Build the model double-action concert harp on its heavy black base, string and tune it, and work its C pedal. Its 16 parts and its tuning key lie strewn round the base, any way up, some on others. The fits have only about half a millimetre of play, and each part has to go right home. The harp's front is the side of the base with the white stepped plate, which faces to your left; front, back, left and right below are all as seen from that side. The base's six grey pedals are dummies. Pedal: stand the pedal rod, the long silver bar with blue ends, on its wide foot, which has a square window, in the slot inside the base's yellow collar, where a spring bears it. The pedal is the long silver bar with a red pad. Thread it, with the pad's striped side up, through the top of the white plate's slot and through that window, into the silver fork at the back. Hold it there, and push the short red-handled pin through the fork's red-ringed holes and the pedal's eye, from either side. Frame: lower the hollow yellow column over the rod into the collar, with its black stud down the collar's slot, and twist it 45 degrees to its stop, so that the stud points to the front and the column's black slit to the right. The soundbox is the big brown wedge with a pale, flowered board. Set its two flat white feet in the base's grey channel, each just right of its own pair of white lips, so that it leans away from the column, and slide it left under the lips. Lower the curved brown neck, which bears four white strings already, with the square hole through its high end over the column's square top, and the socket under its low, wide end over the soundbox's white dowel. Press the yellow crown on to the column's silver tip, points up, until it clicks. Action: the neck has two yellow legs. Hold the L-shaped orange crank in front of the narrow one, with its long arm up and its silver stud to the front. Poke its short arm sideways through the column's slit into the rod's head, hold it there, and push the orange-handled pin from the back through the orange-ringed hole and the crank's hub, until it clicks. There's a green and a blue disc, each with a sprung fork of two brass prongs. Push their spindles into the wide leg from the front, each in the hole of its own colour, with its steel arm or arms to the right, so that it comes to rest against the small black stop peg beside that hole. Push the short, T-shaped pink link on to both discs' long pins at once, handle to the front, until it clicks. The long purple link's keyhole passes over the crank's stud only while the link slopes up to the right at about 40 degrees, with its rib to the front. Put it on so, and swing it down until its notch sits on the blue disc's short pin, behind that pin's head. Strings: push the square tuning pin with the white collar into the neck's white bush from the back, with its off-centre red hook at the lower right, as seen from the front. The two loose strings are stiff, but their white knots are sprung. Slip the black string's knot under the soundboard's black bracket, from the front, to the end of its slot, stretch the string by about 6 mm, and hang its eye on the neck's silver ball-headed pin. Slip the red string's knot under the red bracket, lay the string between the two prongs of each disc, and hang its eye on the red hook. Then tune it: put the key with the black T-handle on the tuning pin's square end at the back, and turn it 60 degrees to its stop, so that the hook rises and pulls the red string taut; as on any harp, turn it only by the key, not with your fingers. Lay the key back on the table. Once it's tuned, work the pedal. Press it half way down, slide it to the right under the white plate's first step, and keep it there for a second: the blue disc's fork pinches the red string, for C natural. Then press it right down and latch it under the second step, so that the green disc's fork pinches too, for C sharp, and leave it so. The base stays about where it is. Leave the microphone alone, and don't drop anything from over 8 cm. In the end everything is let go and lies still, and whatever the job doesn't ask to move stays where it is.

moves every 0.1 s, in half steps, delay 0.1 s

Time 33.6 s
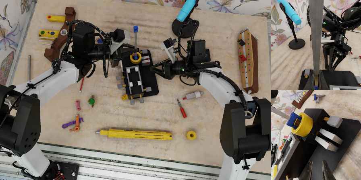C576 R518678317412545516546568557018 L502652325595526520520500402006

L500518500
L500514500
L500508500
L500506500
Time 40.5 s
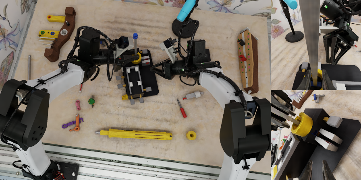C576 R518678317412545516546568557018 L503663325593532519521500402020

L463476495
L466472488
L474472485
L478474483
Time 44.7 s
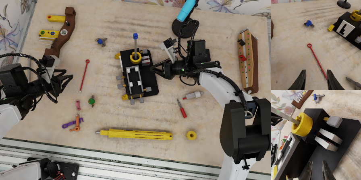C576 R518678317412545516546568557018 L435669307556556561580484442036

L416528475485460512500
L414526475485460512500
L420524476485462512500
L420524472485462512500
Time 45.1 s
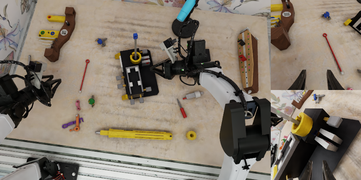C576 R518678317412545516546568557018 L422671303540561568590487458036

L417524469485460512500
L421524470487462512500
L419524468487460512500
L417524469487460512500
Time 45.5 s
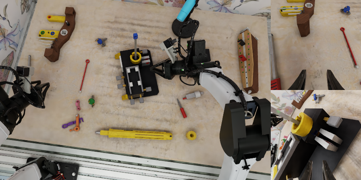C576 R518678317412545516546568557018 L411673299524565572596491475036

L421522468487462510500
L428520473489464510500
L440520476489470508500
L447520479491472505500
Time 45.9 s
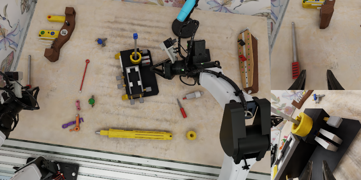C576 R518678317412545516546568557018 L400674295509568572600496492036

L453516484491476505500
L464512489493480505500
L469512492495484505500
L471512492494484503500
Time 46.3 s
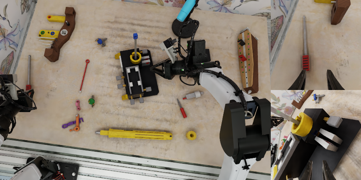C576 R518678317412545516546568557018 L394676292501571571600498501036

L469512492494484503500
L471512494494486503500
L471512494496486503500
L473514495496486503500
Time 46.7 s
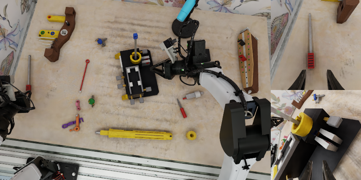C576 R518678317412545516546568557018 L392676291497571570600499505036

L477514497496488503500
L484512498496490503500
L486512500496492501500
L486512500496492501500
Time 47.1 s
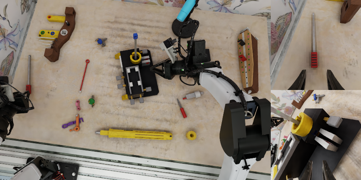C576 R518678317412545516546568557018 L390676291495571570600500507036

L488512500496492501500
L488512500496492501500
L490508501496494501500
L492504501
